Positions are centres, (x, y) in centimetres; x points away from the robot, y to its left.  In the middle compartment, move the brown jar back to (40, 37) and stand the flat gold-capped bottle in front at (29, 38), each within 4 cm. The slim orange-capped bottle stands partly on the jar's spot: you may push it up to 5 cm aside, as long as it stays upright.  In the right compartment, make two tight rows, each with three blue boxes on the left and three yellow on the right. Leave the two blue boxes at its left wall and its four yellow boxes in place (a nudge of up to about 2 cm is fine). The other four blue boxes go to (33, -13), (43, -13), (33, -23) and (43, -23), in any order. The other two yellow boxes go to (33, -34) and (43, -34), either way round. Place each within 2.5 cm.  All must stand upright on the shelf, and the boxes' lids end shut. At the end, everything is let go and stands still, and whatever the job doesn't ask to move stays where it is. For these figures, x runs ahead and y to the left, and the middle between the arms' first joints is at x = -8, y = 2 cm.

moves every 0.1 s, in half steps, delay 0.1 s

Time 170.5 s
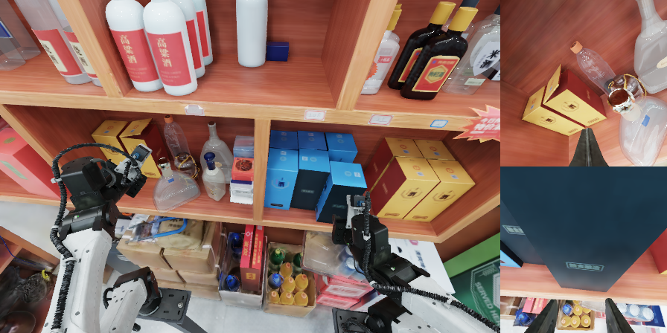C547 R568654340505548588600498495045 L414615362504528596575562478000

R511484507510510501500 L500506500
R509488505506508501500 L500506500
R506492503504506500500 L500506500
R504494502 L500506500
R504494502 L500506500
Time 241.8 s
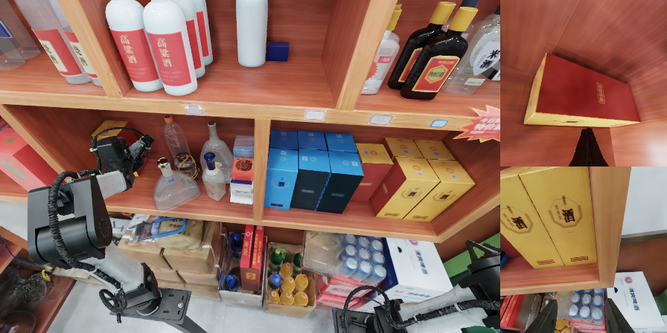C547 R653649314506534594598515488045 L382638399464535586554584489000

R506494501 L492454521513500511500
R506494501 L492454519513500511500
R506494501 L490454519513500511500
R506494499 L492454519513500511500
R506494499 L492454519513500509500
R506496499 L492454519513500509500
R504498500 L492454519513500509500
R504500500 L492456519513500509500
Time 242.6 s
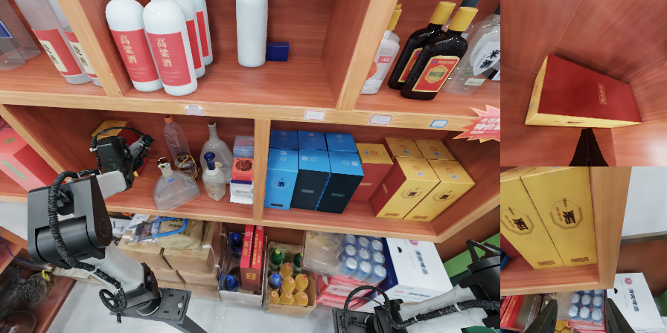C547 R653648315506534594598514489045 L382637399464534587553584489000

R504500500 L492456519513500509500
R506500499 L492464517511500509500
R504500500 L493472513509500507500
R504500500 L493474513509500507500
R506500499 L493474513509500507500
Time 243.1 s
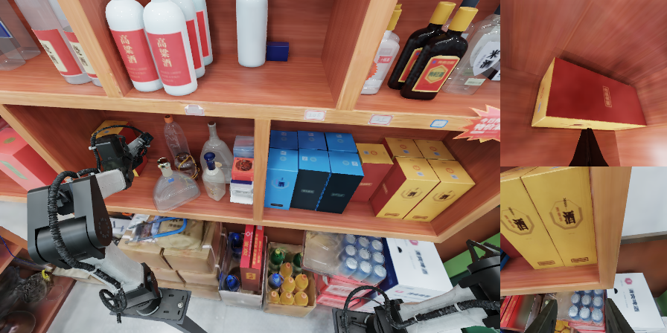C547 R653648315506534594598514489045 L381635400464532587552585490000

R504500500 L493474513509500507500
R504500500 L493474513509498507500
R506500499 L495474513509500507500
R506500499 L493474513509498505500
R506500499 L493474513509500505500
R504500500 L493476513509500505500
R504500500 L495476513509500507500
L495476513509500507500
L495476513509500505500
L495478511509500505500
L495478511509500505500
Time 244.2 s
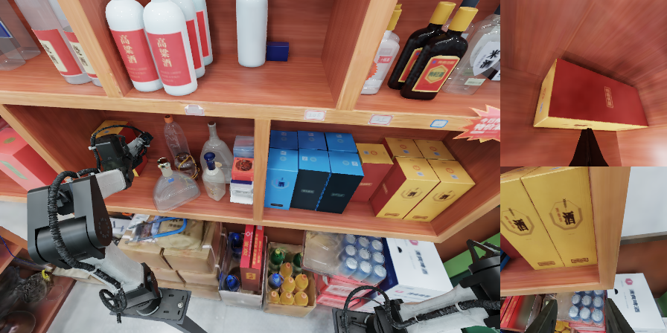C547 R653648315505533594598515489045 L381634400463532588552585491000

L495478511507500505500
L489480527507500505500
L480484542507500505500
L473488557507500505500
L474492561507500505500
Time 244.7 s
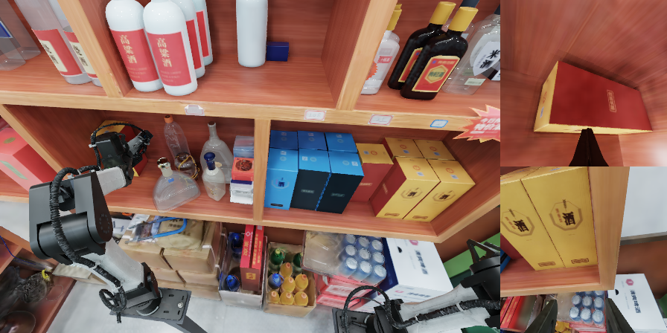C547 R653648315505533594598515489045 L380635404463532587552585491000

L474490561509500505500
L474484559509500505500
L480480542509500507500
L484478526509500505500
L471480515509500505500
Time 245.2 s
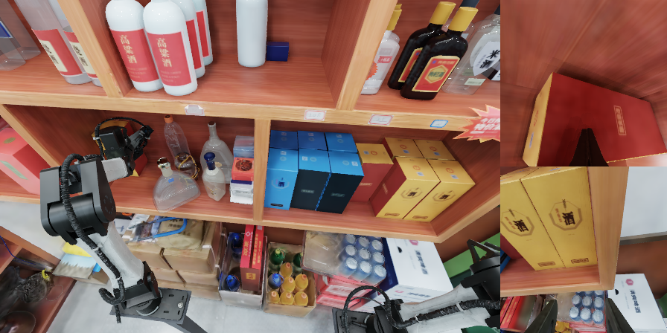C547 R653648315505533594598515489045 L377636413463532588552585491000

L451480517509500505500
L447476515507500505500
L457472514507502505500
L457454508507498507500
L458438504507494507500
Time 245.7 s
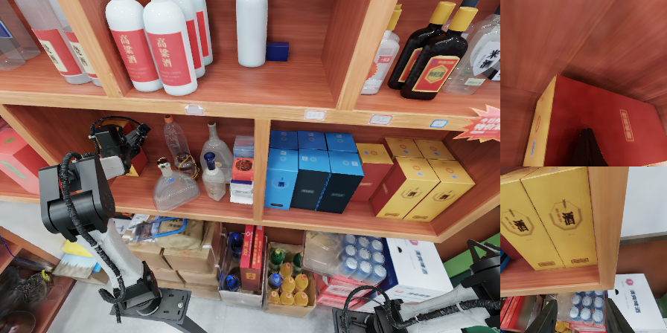C547 R653648315505533594598515489045 L375636414467532589552584489000

L456420502507492507500
L456404500509490509500
L456388498513490511500
L453374495515488513500
L453360493519486514500
